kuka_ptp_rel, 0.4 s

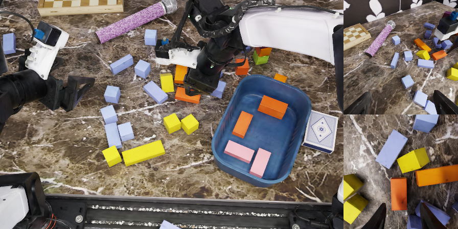R joints 40 113 81 -42 -11 -37, 311 -6 55, 9 33 -94, 98 -22 2, 48. L joints 8 45 27 -20 36 25, 259 241 152, 70 -50 -51, -58 -82 0, 84. Camera -147 20 702, 50 3 -87, 5 -100 0

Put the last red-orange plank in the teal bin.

R: PTP_REL {A1 0.07, A2 -0.08, A3 0.03, A4 -0.04, A5 0.03, A6 0.09}
R: GRIP(47.8)
L: GRIP(83.7)
